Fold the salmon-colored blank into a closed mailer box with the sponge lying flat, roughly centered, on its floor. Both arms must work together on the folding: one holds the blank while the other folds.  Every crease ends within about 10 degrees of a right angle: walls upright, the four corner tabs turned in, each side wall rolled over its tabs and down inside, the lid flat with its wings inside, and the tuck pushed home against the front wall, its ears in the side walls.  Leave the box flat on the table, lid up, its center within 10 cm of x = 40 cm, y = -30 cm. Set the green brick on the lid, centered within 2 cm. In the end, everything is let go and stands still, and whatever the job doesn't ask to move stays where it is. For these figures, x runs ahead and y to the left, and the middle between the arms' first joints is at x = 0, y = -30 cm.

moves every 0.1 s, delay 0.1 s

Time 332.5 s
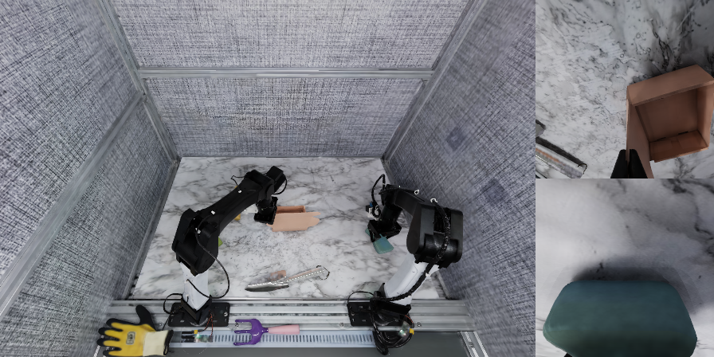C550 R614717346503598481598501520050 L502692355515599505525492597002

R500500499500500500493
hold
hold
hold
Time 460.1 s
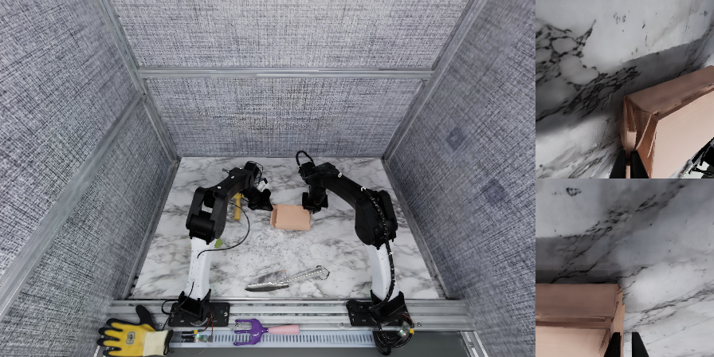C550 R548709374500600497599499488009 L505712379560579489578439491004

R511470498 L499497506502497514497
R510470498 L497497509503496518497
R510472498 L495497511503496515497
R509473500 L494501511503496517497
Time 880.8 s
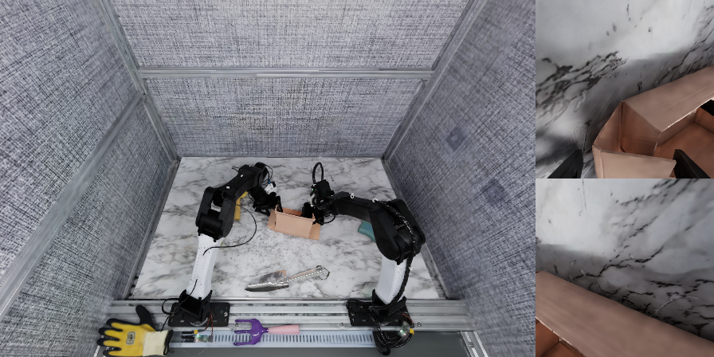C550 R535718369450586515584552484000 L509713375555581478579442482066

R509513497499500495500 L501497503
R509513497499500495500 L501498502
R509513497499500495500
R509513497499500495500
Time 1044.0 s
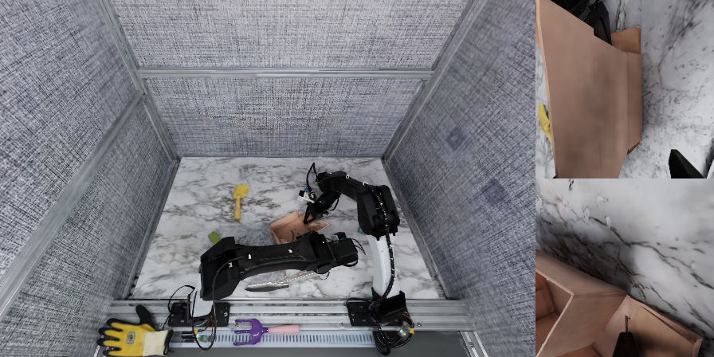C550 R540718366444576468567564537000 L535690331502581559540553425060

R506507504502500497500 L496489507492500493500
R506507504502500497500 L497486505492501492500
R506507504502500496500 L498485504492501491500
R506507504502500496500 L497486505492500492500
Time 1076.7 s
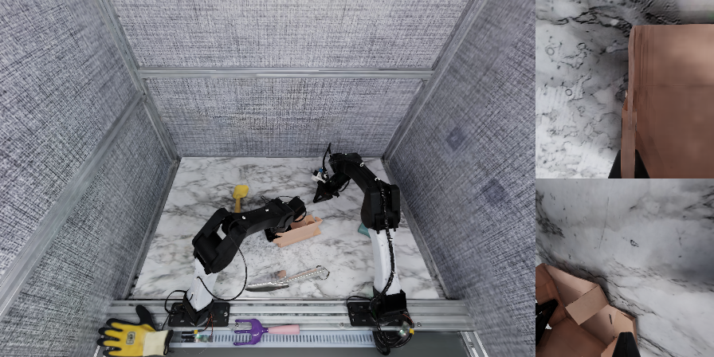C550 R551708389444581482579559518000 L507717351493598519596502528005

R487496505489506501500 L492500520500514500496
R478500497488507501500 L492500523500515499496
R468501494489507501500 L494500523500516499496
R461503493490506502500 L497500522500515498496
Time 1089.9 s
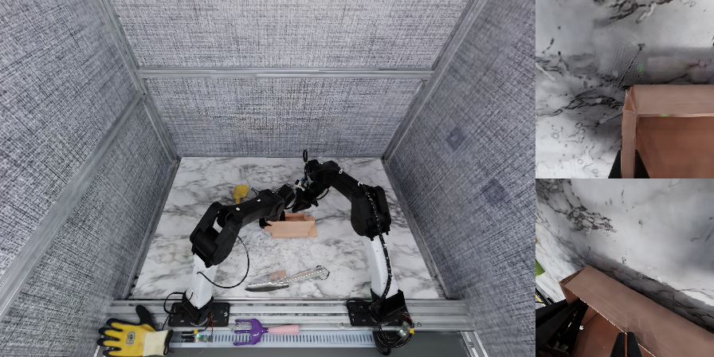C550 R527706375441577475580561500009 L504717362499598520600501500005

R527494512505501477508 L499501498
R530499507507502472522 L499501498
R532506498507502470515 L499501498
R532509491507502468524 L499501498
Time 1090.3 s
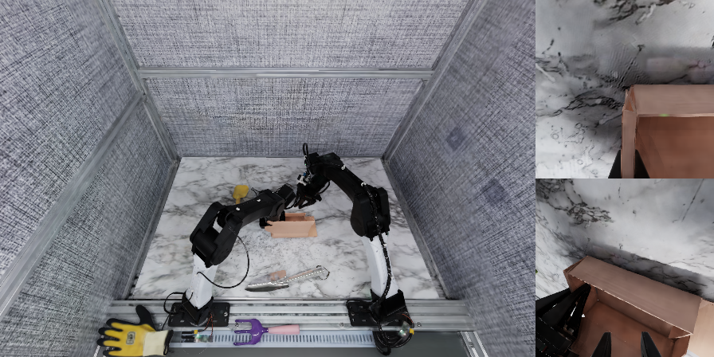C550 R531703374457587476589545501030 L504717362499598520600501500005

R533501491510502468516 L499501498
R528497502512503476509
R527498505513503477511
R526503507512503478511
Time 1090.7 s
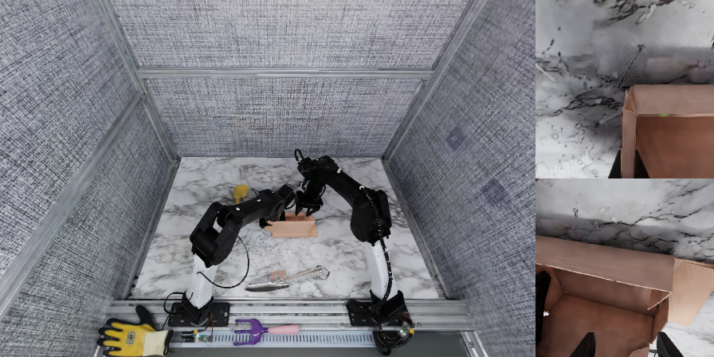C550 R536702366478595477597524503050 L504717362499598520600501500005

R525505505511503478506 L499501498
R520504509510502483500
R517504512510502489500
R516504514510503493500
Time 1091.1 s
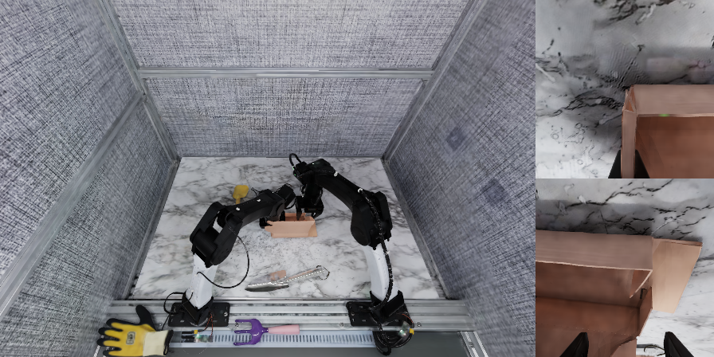C550 R538703362491597478599510504055 L504717362499598520600501500005

R515506514510502495500
R511505516511502496500
R509506517511501497500
R508506517511501497500
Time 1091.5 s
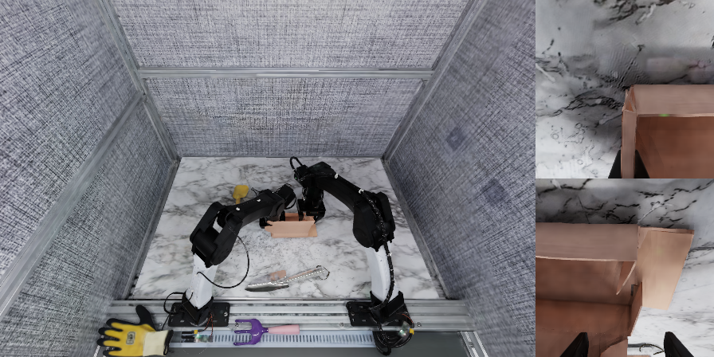C550 R540705360493597477600508503055 L504717362499598520600501500005

R507505518511501497500
R507502520511501497500
R507500522511501497500
R507500522511501497500
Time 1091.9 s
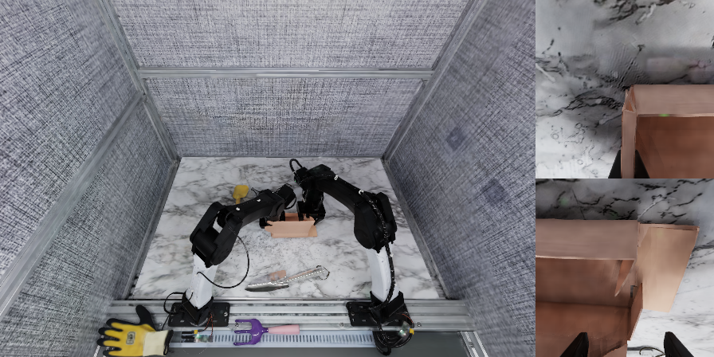C550 R540706359493597477600507503055 L504717362499598520600501500005

R508500522510501497500
R508500521510501497500
R507500519509501497500
R506499514507501498500
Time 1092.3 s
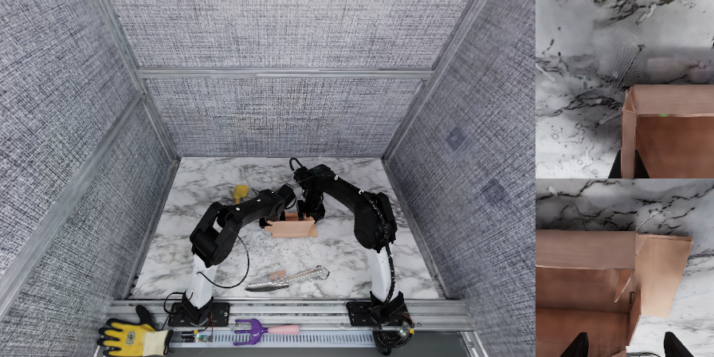C550 R540706362495598483600506503055 L504717362499598519600501500005

R504500509504501499500
R503500505
R503501501
hold
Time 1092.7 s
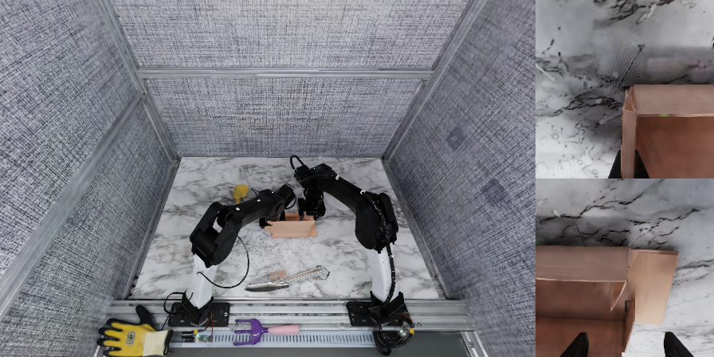C550 R542706364496599486600505503055 L504717362499598520600501500005

hold
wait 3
R498507497500500498500
R496513496500500496500
R496520496500500496500
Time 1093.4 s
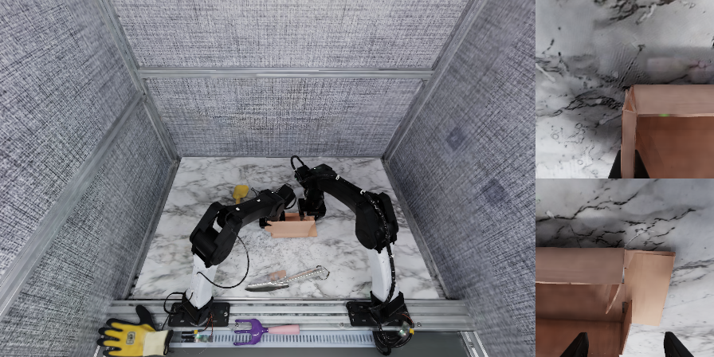C550 R542707363497599486600503502055 L504717362499598520600501500005

R496522497
R496521498
R497520499500500499492
R496518501500500499492
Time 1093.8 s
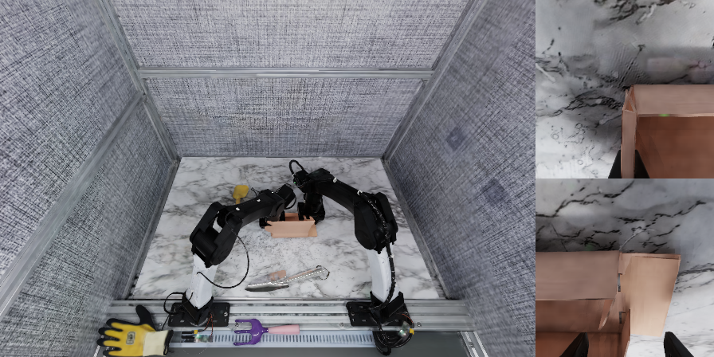C550 R542712362498599486600502501053 L504717362499598520600501500005

R497517500500499499495
R498514501500499499484
R499513500499499499484
R500510500499499499475
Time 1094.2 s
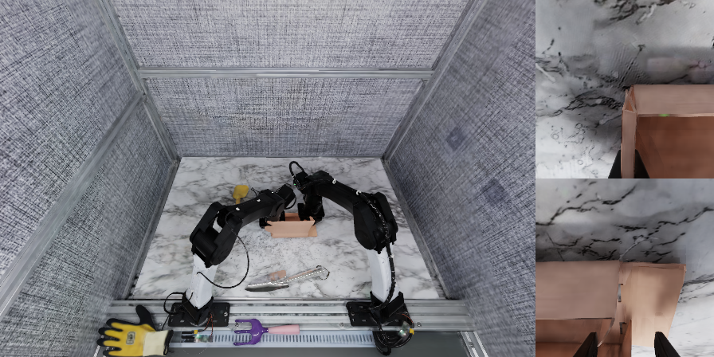C550 R542714362498599487600502501033 L504717362499598520600501500005

R502509499499499499483
R502509498498499498480
R501508499499499498489
R500507499499499499490
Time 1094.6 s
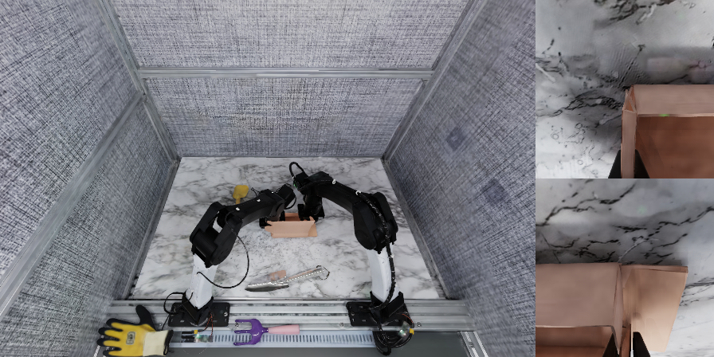C550 R542714362498599487600502501003 L504717362499598520600501500005

R501507500
R501506500
R500506499
R500506499
R501506500
R501505500
R500505500
R498505500
R497505500
R497505500
R497505500
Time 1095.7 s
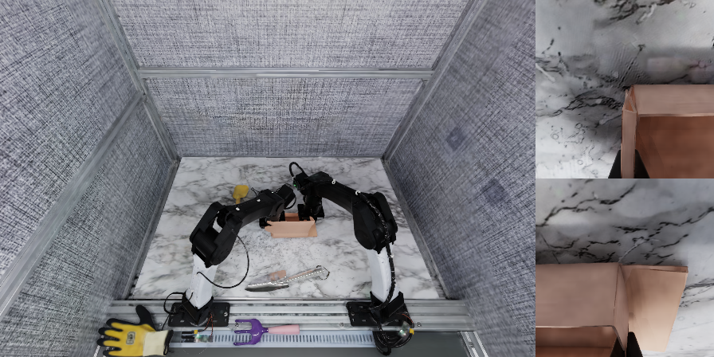C550 R542715362498599487600502501002 L504717362499598519600500500005

R497505500
R498505500499500499515
R498505500499500499515
R499504500499500499528
R498497501501500501517
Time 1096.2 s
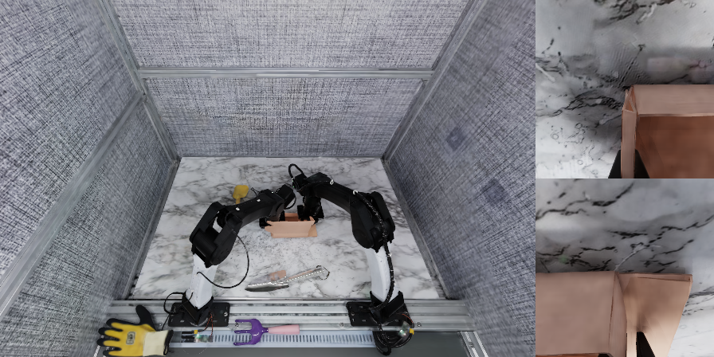C550 R542718362500599485600500501022 L504717362499598519600500500005

R499492502502500501513
R501492501501500501505
R502492501
R502492501
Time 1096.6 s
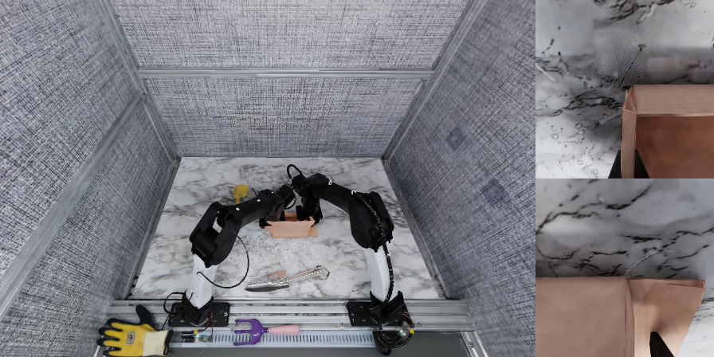C550 R541718362499599486600501502035 L504717362499598519600500500005

R501492500
R501492500
R501492500
R501492500
R501493500
R501493500
R500493500
R500493500
R500494500
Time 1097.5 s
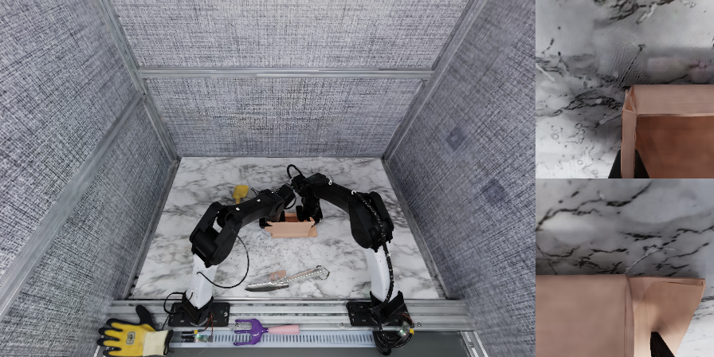C550 R541717362500599485600501503036 L504717362499598519600500500005

R499494502
R499496502
R499499502
R499500502
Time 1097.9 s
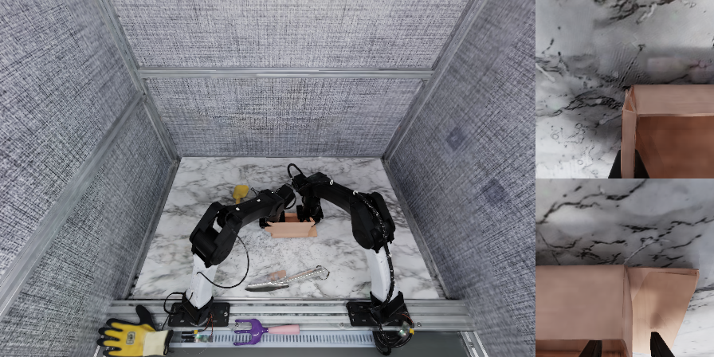C550 R541716362499599486600501503036 L504717362499598519600500500005

R499501502
R499501502
R499501502
hold
hold
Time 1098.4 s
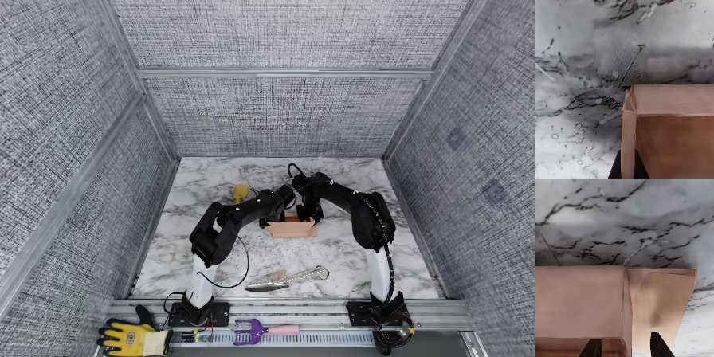C550 R541716362499599486600501503036 L504717362499598519600500500005

hold
hold
hold
hold
R498501499500500501480
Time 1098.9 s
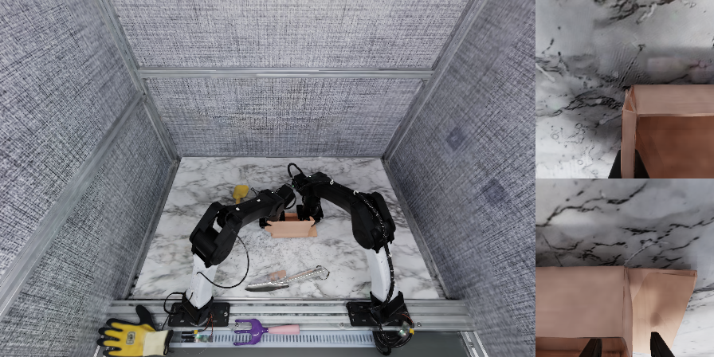C550 R541716362499599486600501503036 L504717362499598519600500500005

R498501499500500502480
R497501499500500501481
R496501498499500501491
R497501497
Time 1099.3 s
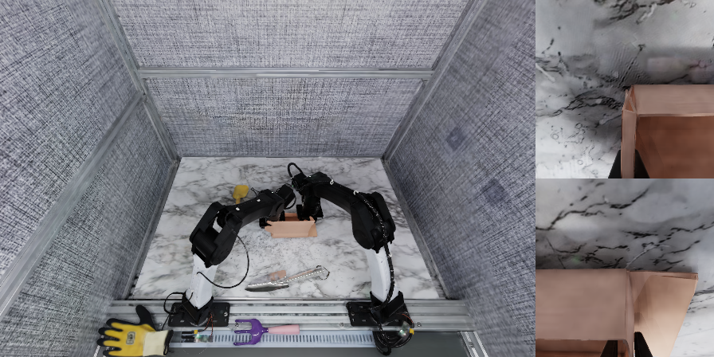C550 R541716363499599487600502503007 L504717362499598519600500500005

R497501497
R498501498
R498501498
R498501498499500501520
R498502498499500500520
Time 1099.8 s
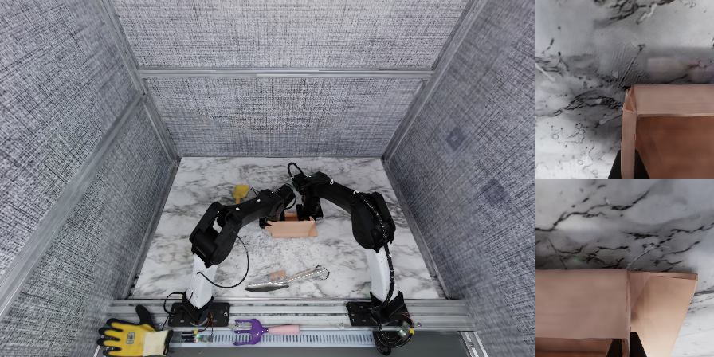C550 R541715363498599487600502503014 L504717362499598519600500500005

R499502498499500500511
R499502498
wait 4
R502491501
R503480502
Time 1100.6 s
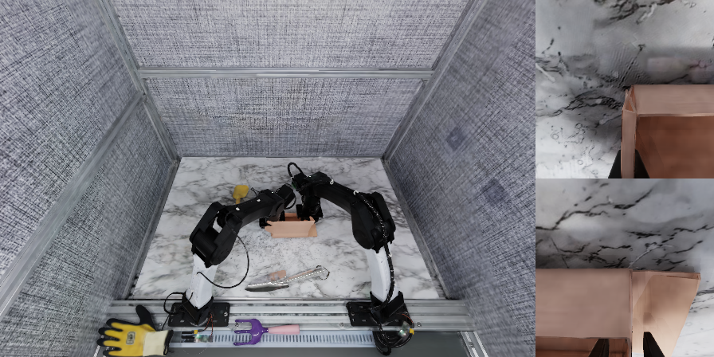C550 R541715363498599487600503502025 L504717362499598519600501500005

R505468503
R507461501
R516470499498506499505
R523481498497512498505
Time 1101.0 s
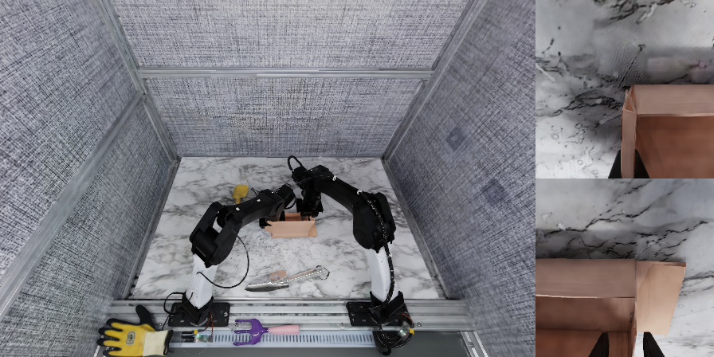C550 R540706366496599489600504501027 L504717362499598519600501500005

R524490495497519498510
R519491495498524498507
R514490494499526499510
R511490496500527500506
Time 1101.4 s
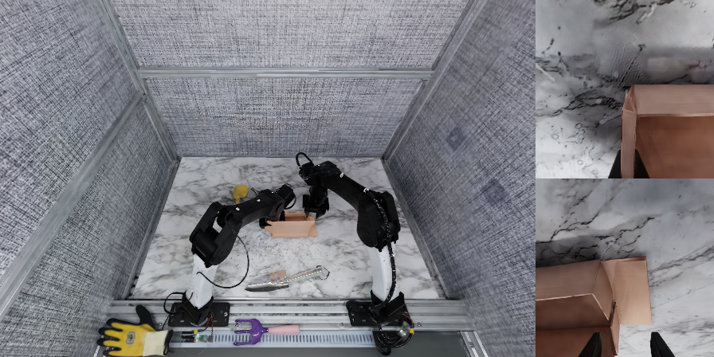C550 R546705366496599486598501481039 L504717362499598519600501500005

R511491498500528500510
R511492499501529500507
R511492500501530499510
R510492500501530499506
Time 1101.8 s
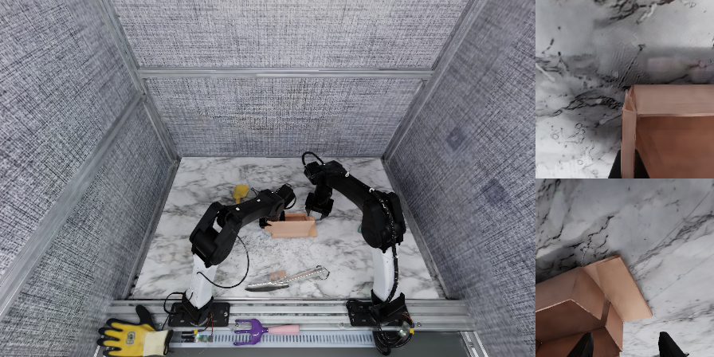C550 R549704366494599487590500456051 L504717362499598519600501500005

R510491501501530500510
R511492500501530500507
R511493500501529499510
R511493500501529499506
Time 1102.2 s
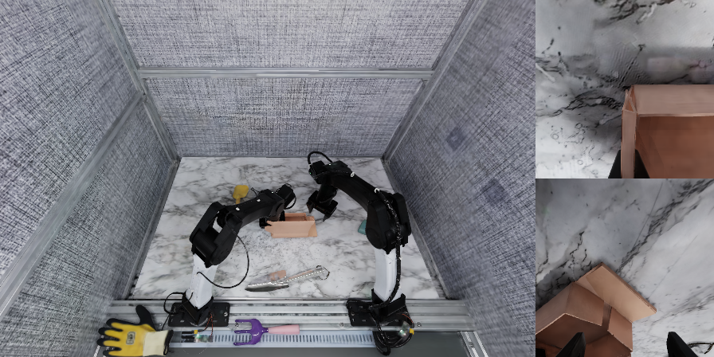C550 R552703366491599488574499432063 L504717362499598519600501500005

R510495499502529499510
R511496498501530499507
R510497497501530499510
R509498497502530500507
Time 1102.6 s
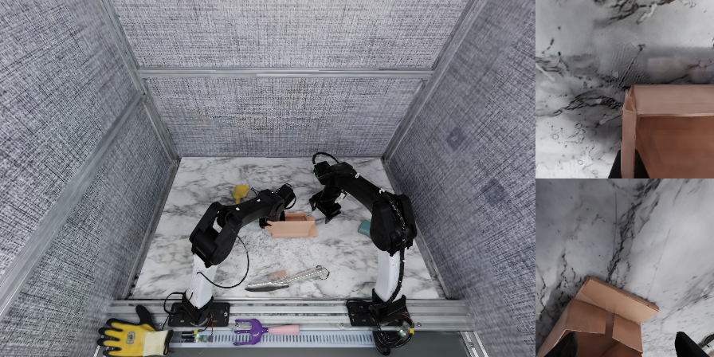C550 R555704366490599491552498415075 L504717362499598519600501500005

R507500495502530500510
R505501495502530500506
R500500498502530499509
R497500499502530499507
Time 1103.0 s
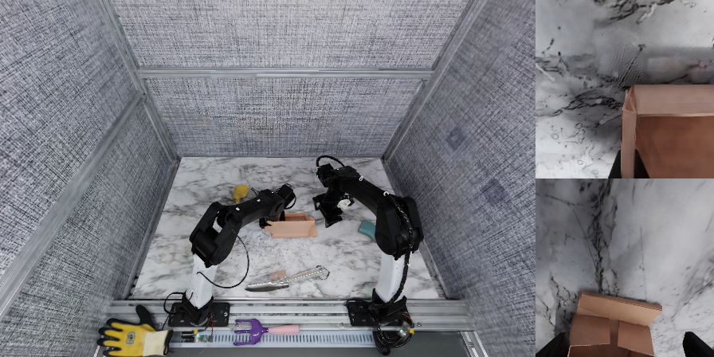C550 R556705364488599494527497404086 L504717362499598519600501500005

R493500499502523499506
R492499497502516499500
R491498496502510499500
R492499496502507499500
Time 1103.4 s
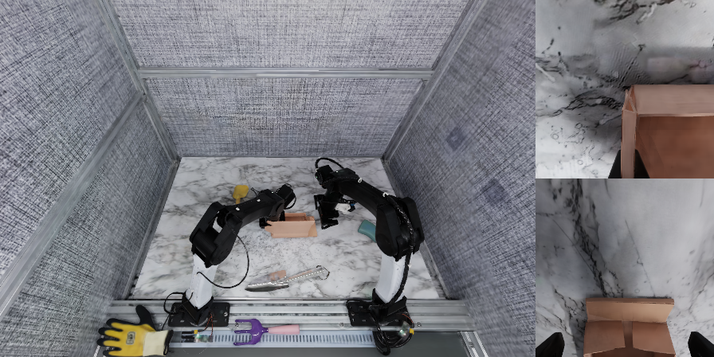C550 R553706365488599496508497400091 L504717362499598519600501500005

R494499496502506499500
R494499496502505499500
R495499496501504499500
R497499496501502498500
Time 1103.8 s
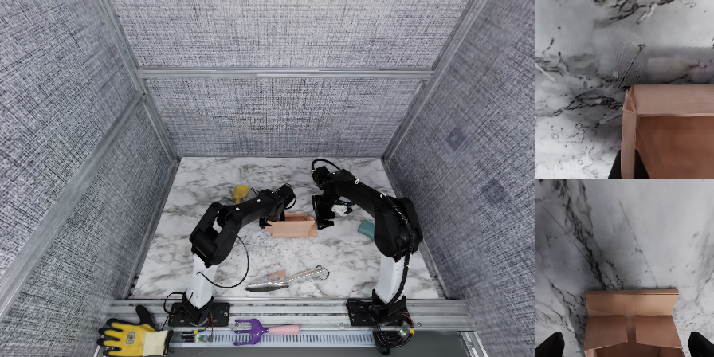C550 R551706365487599497503498400091 L504717362499598519600501500005

R500499496
R501499497
R502499497
R503499498
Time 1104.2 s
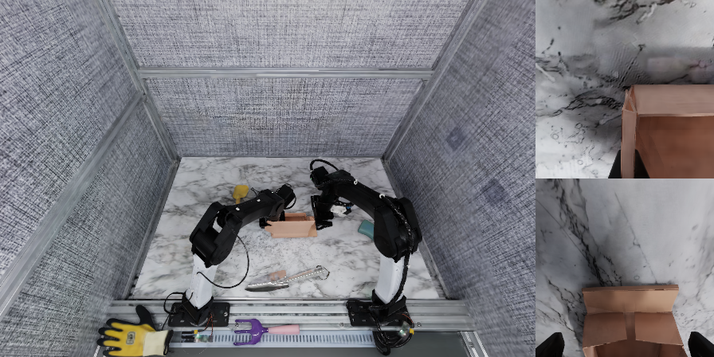C550 R550706364487599497502497400091 L504717362499598519600501500005

R503499498
R503499498
R503499498
R502498498
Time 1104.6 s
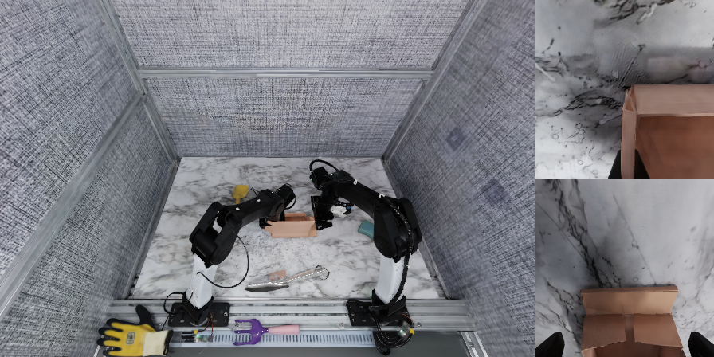C550 R550707364488599497503497400091 L504717362499598519600501500005

R501497500
R500498500
hold
hold
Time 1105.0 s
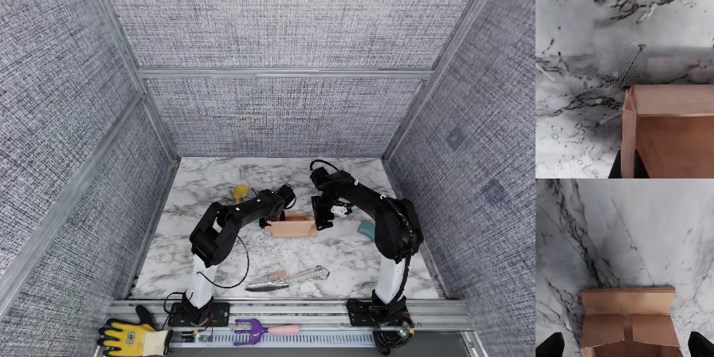C550 R551706364489599498502498400091 L504717362499598519600501500005

hold
R498507500
R496512499
R495516499
R496513500
R497513501
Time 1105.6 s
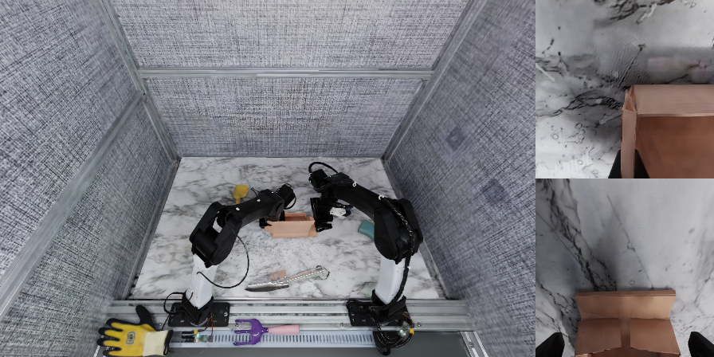C550 R549709363489599499503499400091 L504717362499598519600501500005

R497514501
R497515500
R497516500
R497517500
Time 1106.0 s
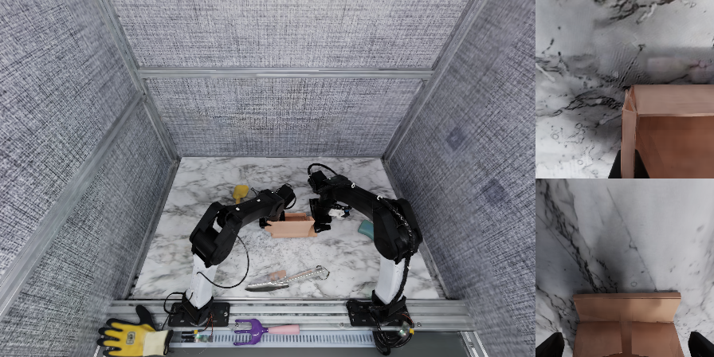C550 R549710363488599500503500400091 L504717362499598519600501500005

R498518499
R498516499
R499515499
R500514499
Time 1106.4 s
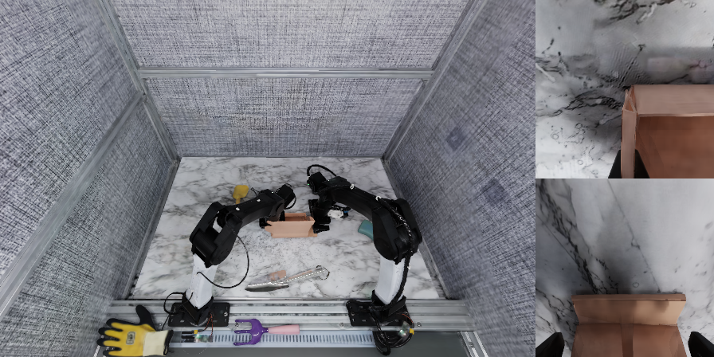C550 R548711363488599501503501400091 L504717362499598519600501500005

R501514499497500499500
R501513498497500499500
R501513498497500499500
R501511498497500499500
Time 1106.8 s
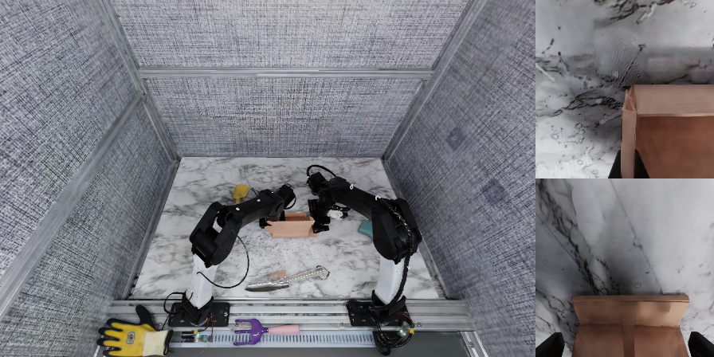C550 R548713363488599500503501400091 L504717362499598519600501500005

R501507499
R500503500
hold
hold
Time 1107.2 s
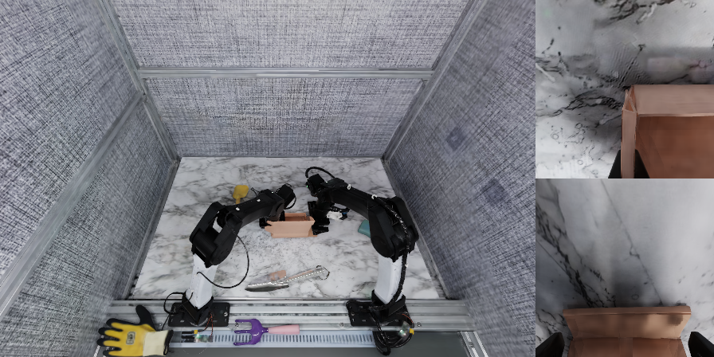C550 R548715363489599499503499400091 L504717362499598519600501500005

hold
R500502499
R500504499
R500507499
R500508499
R499506500
R499503500
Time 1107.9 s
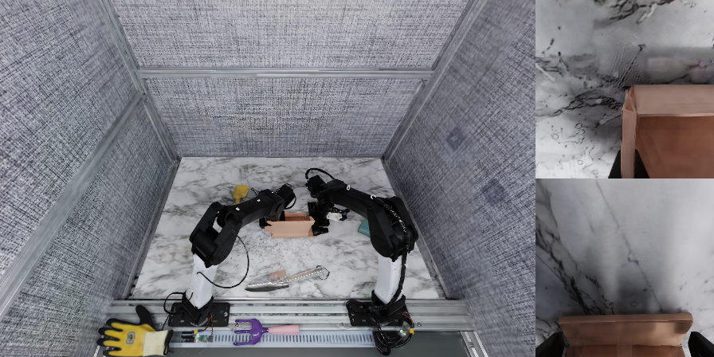C550 R548717363489599498503499400091 L504717362499598519600501500005

hold
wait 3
R500501499
R500503499
R499502499
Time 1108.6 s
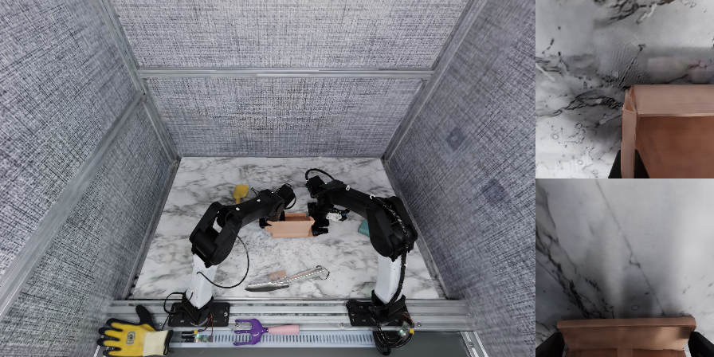C550 R548717363489599499503499400091 L504717362499598519600501500005

R499502499
hold
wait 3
R499500499500500500495
R499500499499500500495
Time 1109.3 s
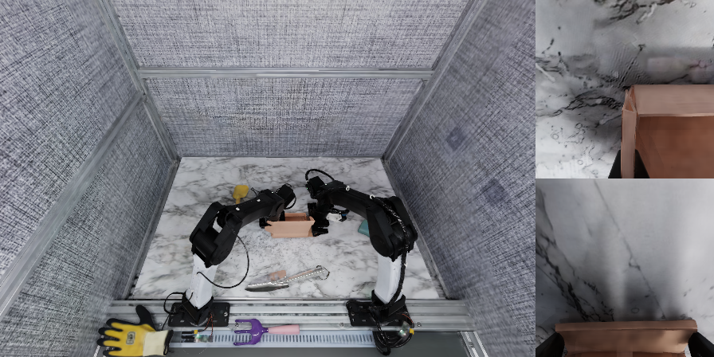C550 R548718363489599499503499400091 L504717362499598519600501500005

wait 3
R499500500500500500507
hold
R499498501500500506500
R499496500499500512500
R500495500499500517500
R498493499499499522500
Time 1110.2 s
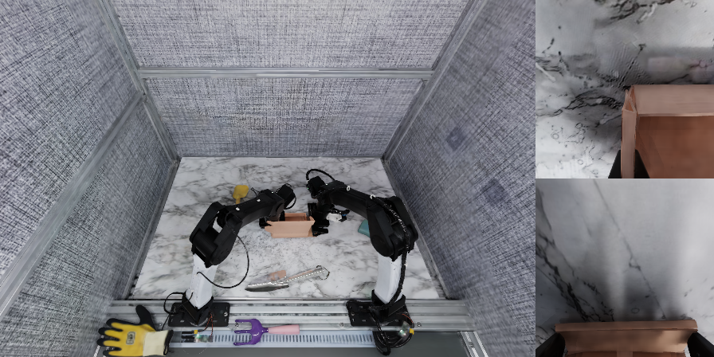C550 R548718363483599498503498400090 L503717362499598519600501501005

R498491499500499521500
R498489499500499520500
R498488499500499519500
R497487499501499518500
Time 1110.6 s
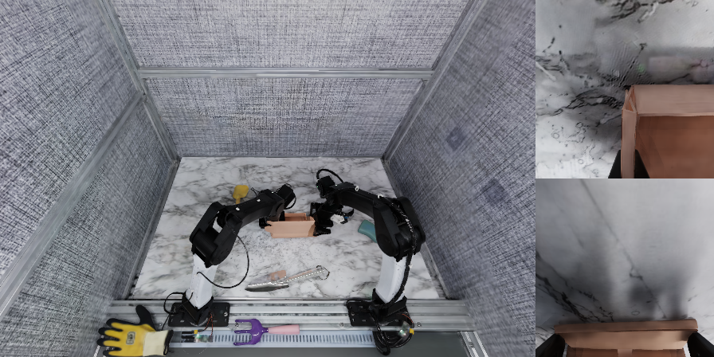C550 R548717363465594497503497400090 L503717362499598519600501501005

R497487499501500514500
R497487499502500509500
R498488499502500506500
R498488499502500505500
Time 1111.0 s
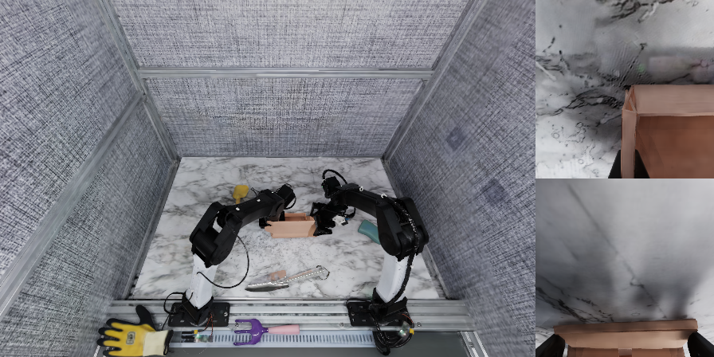C550 R548717363458591496503497400090 L503717362499598519600501501005

R499488499502500505500
R499488499502500504500
R498489499502500504500
R499492500
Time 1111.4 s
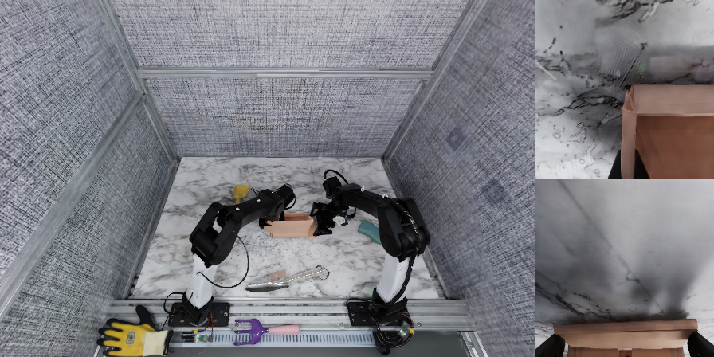C550 R548715362455589496502497400090 L503717362498598519600502500005

R501496501
R501498502 L502500500
R501499502 L502500500
R501500502 L502500500
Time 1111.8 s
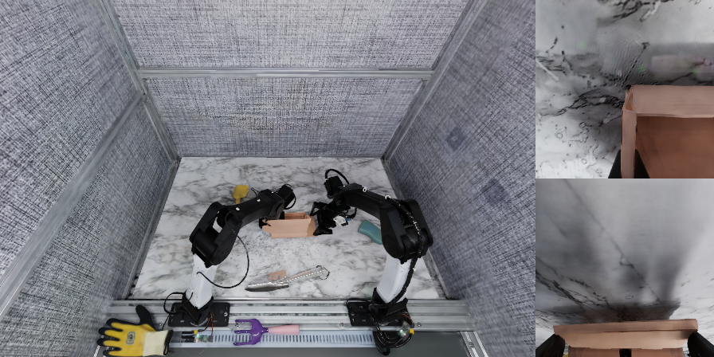C550 R547714362453588497502497400090 L503717362498598519600502500005

R501500502 L502499500
R501500502 L502499500
R501500502 L502500500
R501500502
R501500502 L502499500
R501500502
R501500502
R501499502501499502500
R501497502500499506500
R500495501500499509500
R499494500500499512500
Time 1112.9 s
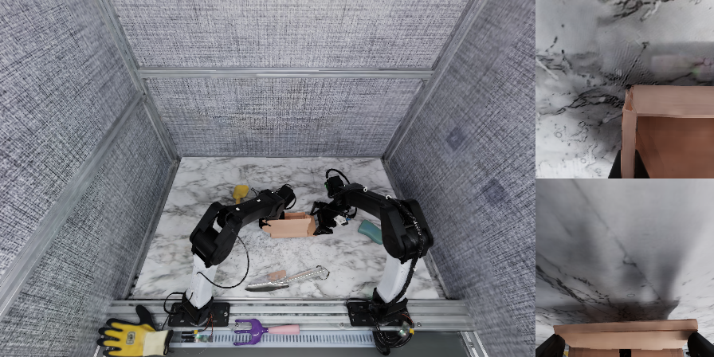C550 R548713362450587497503498400090 L503717362498598519600502500005

R497494500500500511500
R495493500500500511500
R493492501500500510500 L498500501
R492492501500500511500 L498500501
